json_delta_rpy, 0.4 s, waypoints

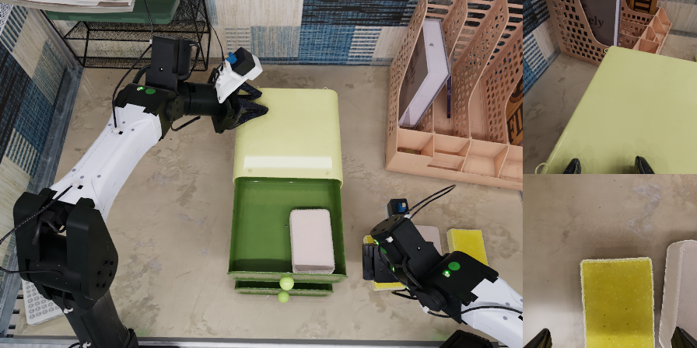R 209 -203 72, 43 0 -90, 5 -100 2, 84. L 455 60 239, 26 -86 -43, -96 -29 1, 35. Camera 10 40 858, 43 2 -90, 2 -100 -1

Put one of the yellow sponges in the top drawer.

{"right": {"position": {"x": -2.9, "y": -2.0, "z": -53.8}, "rotation": {"roll": -2.6, "pitch": -0.3, "yaw": 5.9}}, "left": {"position": {"x": -4.0, "y": 6.2, "z": -29.0}, "rotation": {"roll": 3.0, "pitch": 5.4, "yaw": 2.2}}}
